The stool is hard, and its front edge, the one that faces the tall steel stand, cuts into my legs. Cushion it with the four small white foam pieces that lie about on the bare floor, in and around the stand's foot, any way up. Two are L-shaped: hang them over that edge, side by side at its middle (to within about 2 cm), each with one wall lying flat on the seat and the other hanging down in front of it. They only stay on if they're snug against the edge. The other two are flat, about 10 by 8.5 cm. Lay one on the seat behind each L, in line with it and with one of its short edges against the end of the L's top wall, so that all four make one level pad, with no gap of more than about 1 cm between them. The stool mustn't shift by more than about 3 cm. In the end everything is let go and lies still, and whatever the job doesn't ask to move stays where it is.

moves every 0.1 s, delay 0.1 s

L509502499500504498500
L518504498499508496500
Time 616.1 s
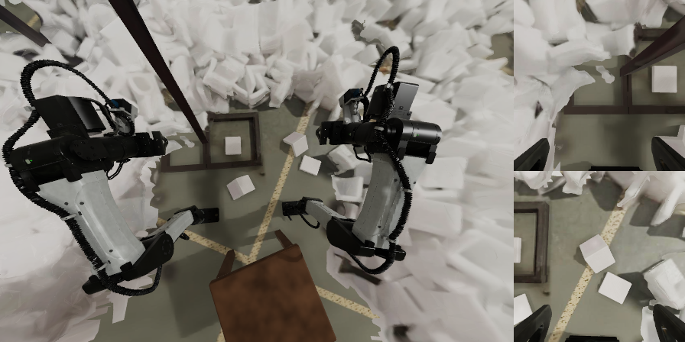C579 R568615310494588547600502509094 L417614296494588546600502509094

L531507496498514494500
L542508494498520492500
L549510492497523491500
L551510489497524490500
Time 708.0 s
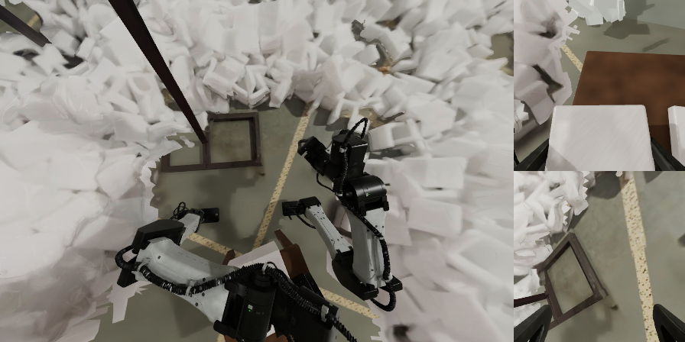C579 R552626297485575564575551458093 L534606181545565438414511450082

L491517474498515506500
L491520476498514507500
L491521477499513508500
L492519481498511508500
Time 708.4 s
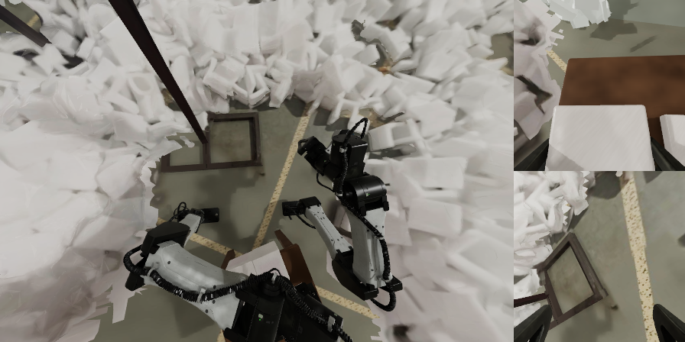C579 R552626297485575564575551458093 L533609175538565435410511458082

L492519487499509508500
L492518492499507508500
L492520494499506509500
L491522495499505510500
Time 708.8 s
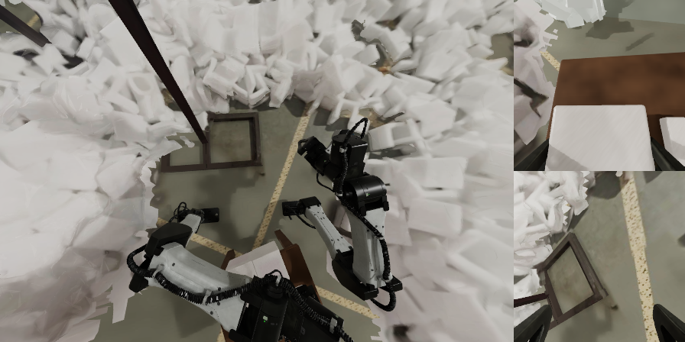C579 R552626297485575564575551458093 L533611173536566434409510461082

L492521497499504509500
L492520497499504509500
L493514496499504507500
L493509495498504505500
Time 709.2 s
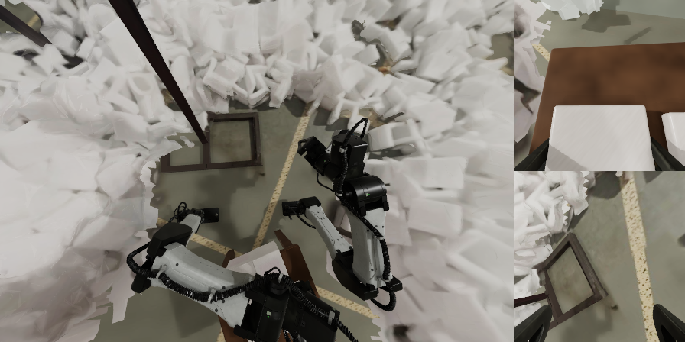C579 R552626297485575564575551458093 L532615174533569435408507461082

L493508495498504505500
L494507495498504505500
L494504495498504504500
L495503495498504504500
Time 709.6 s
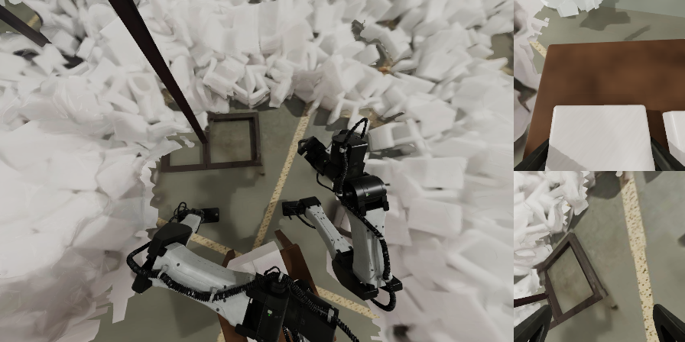C579 R552626297485575564575551458093 L532617174532569435408506461082

L495503495498504504500
L495503496498503504500
L497503497498502503500
L499503498
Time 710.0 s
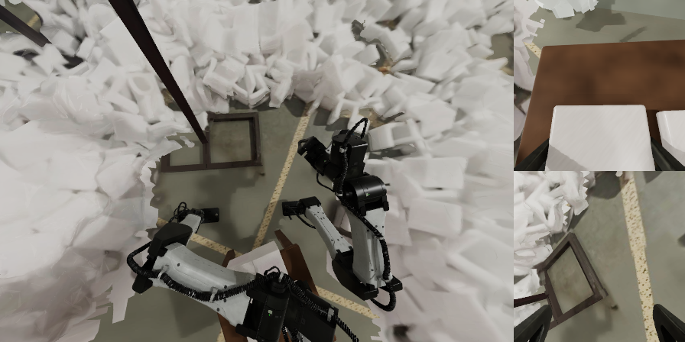C579 R552626297485575564575551458093 L531617173529569433407504463082

L500502499
L500502499
hold
hold
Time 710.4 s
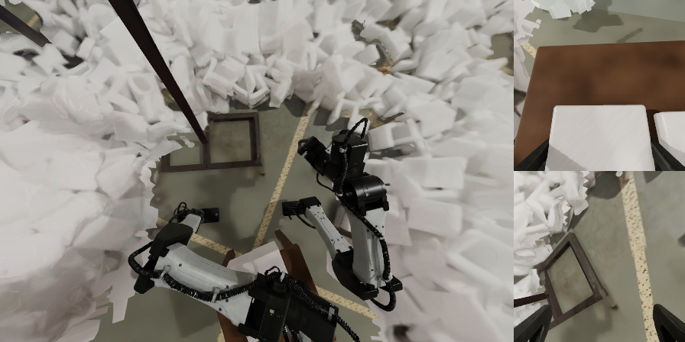C579 R552626297485575564575551458093 L530617172527569432407502464083

hold
L501502503
L500504505501499501500
L500506507
L499508510502498502500
L499508509502498502500
L498506507
L498505505
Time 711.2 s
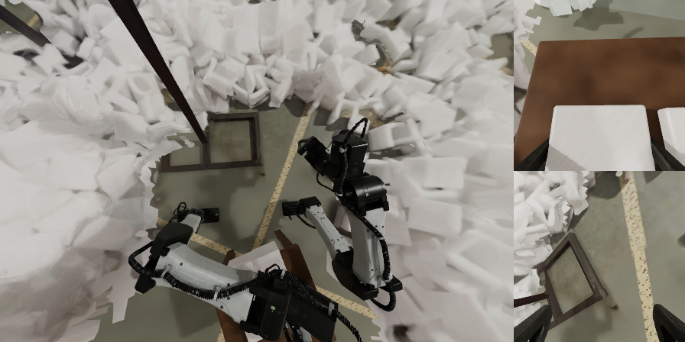C579 R552626297485575564575551458093 L531618173527569433407501464083

L498504504
L498504504
L498504504
L499503504501499501514
L499500504501499500511
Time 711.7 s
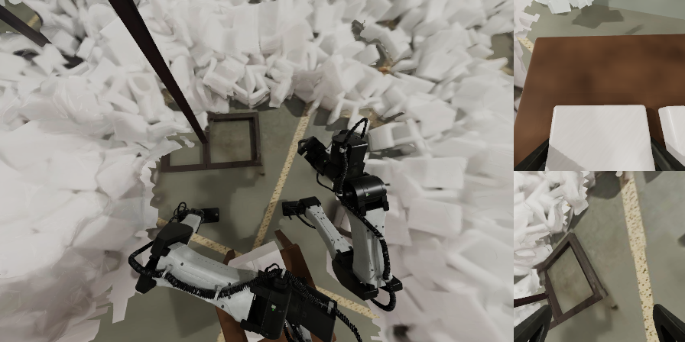C579 R552626297485575564575551458093 L530619174526570433407500464085

L499500504501499500506
L499500503
L499499502
L499499502
L499500502
L499499502
L499499502
L499500502
L498497502497498505500
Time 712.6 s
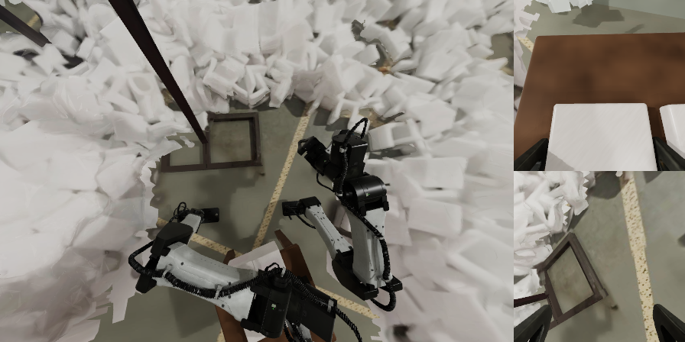C579 R552626297485575564575551458093 L530619174526570433407500464093

L498495501494496511500
L499491499491493515500
L501488496489491518500
L505488491488492518500
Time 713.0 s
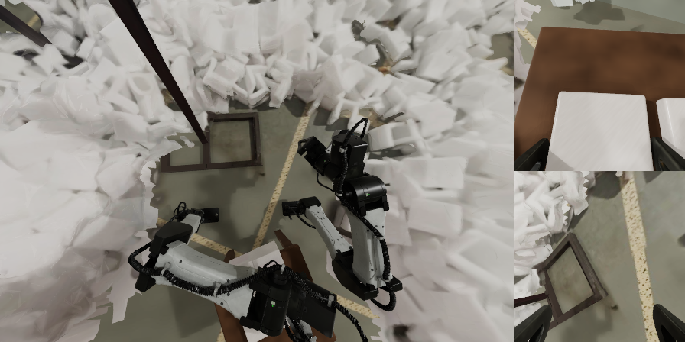C579 R552626297485575564575551458093 L529618177525571434409493458093

L508489488487493517500
L503492487490496512500
L497495486492499508500
L493495485494502504500
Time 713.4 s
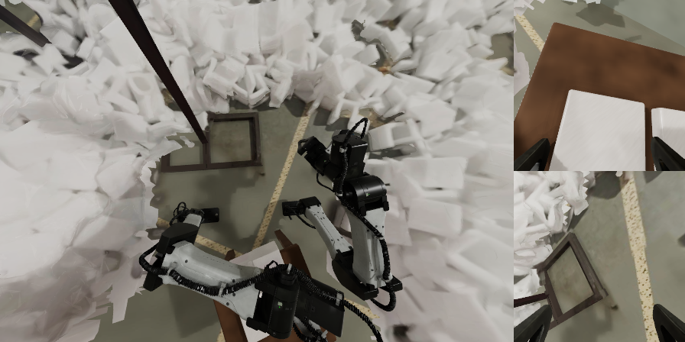C579 R552626297485575564575551458093 L530616177522570432416479451093

L492494485494503502500
L491494486495503501500
L489493485495504501500
L487493484495505501500
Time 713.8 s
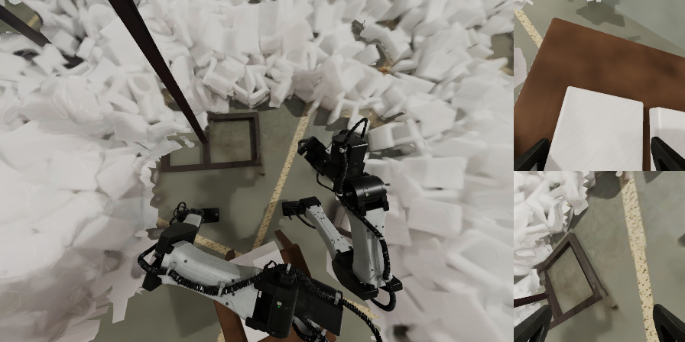C579 R552626297485575564575551458093 L529616177521570432417477450093

L488493485495505501500
L489494486495504500500
L491494487495504500500
L493493487495504500500
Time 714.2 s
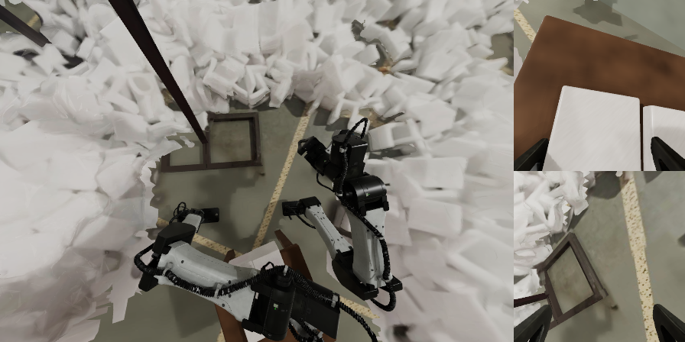C579 R552626297485575564575551458093 L527616176520570432416476451093

L496493487495504500500
L496493487495504500500
L496493487495504500500
L497494488495503500500
L499495492496502500500
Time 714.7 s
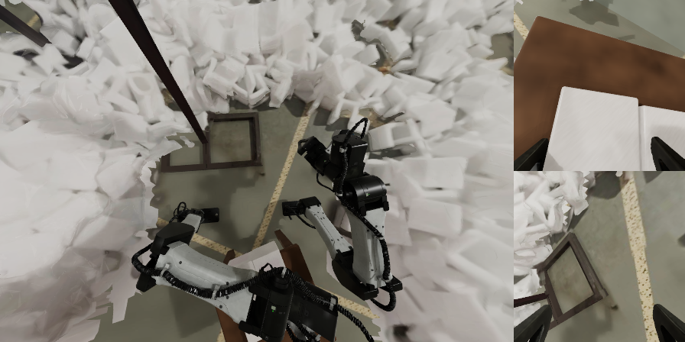C579 R552626297485575564575551458093 L526616174518569430416475453093

L502496496
L503497498
L504498499
L504498499
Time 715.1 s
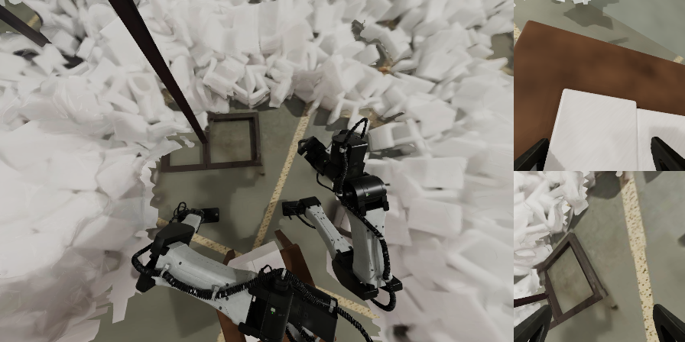C579 R552626297485575564575551458093 L525615173517568428415472455093

L504498499
L504499500
L503499500
L503499500
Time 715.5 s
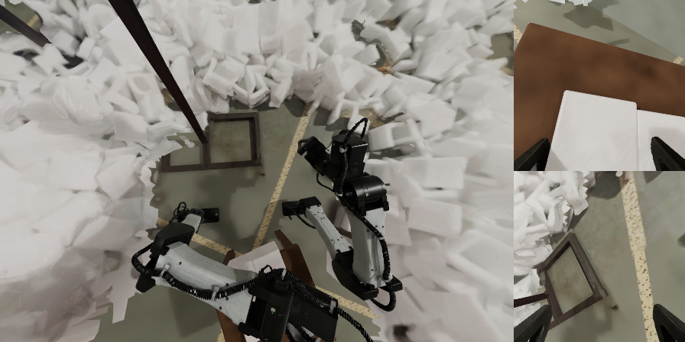C579 R552626297485575564575551458093 L525615173517567428415473455093

L502500500
L502501500
L501502500
L501502500
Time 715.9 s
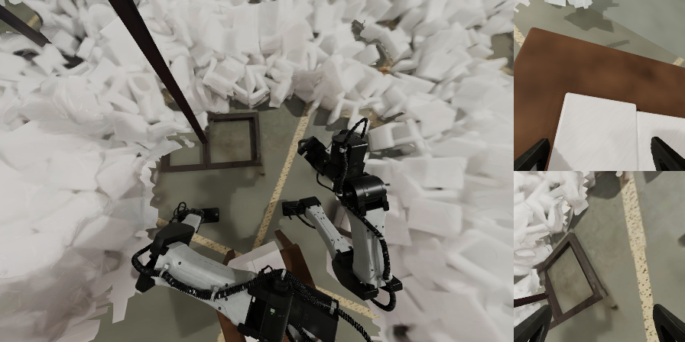C579 R552626297485575564575551458093 L525614173518567428415474455093

L501502500
L501503500
L501503501
L501503501
L500502501
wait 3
L505494503500499497500
L511486505500498494500
L514483504502494492500
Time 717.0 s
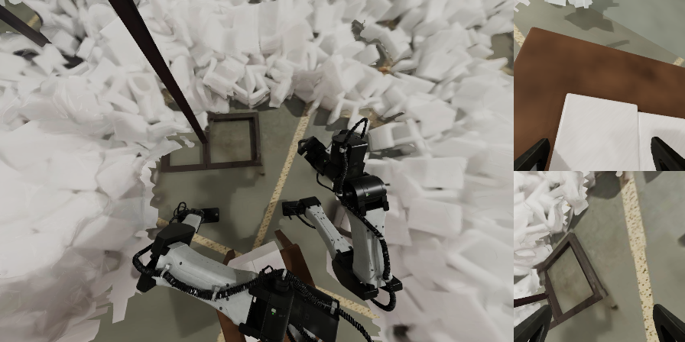C579 R552626297485575564575551458093 L526614173518566428415474455093

L515484502504491492500
L515491497507484495492
L516491491508479496492
L516491485508475496484
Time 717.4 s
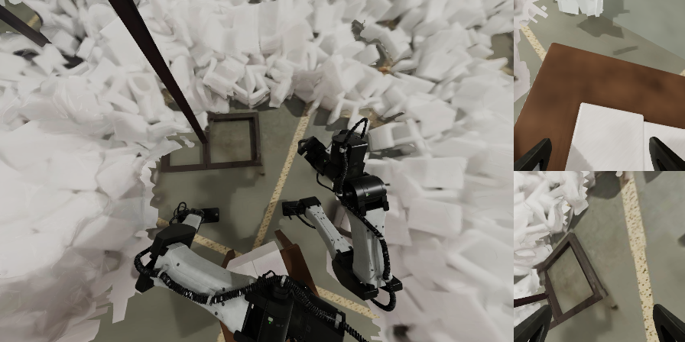C579 R552626297485575564575551458093 L529610172527568432417480448088

L518490486507471495484
L521491489506468495484
L522492491505467494484
L522492493504466493484
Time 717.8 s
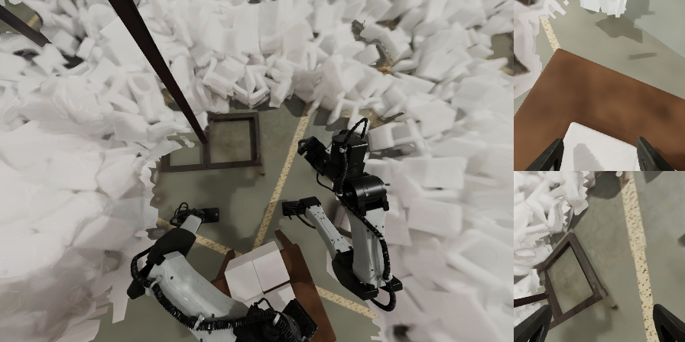C579 R552626297485575564575551458093 L531610164540572444430485431063

L523495495504465493484
L522496497504465493484
L521494499503465491484
L519492498502465489484
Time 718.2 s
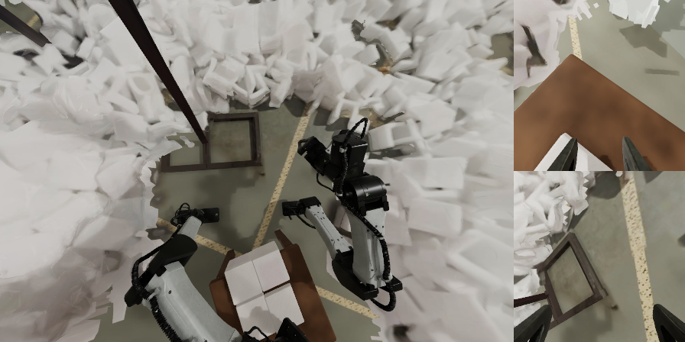C579 R552626297485575564575551458093 L533610158554573460450490414038

L517489497500466487484
L515492497500470487484
L513497500500473489487
L512506506502480493494
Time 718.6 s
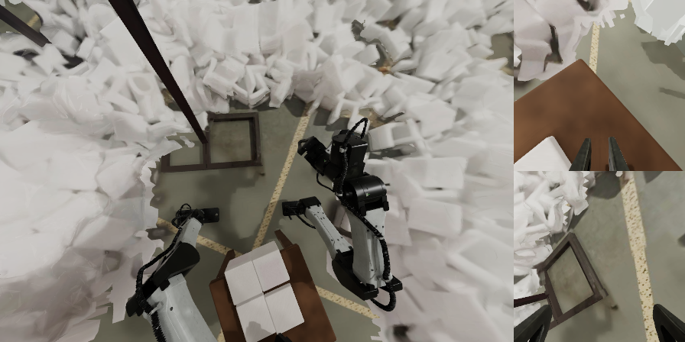C579 R552626297485575564575551458093 L534611153567571476471495404014

L512512509504485496500
L510511510504489497500
L508514509505492498500
L507518507506494499500
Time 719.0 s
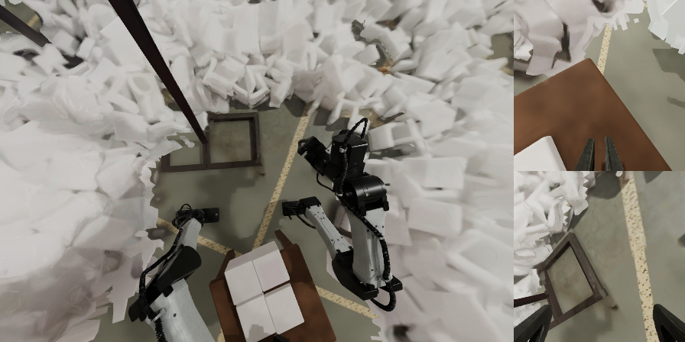C579 R552626297485575564575551458093 L535614153570570484481496402010

L507516506506495499500
L505512508505495499500
L504509510504496499500
L502506513504496498500
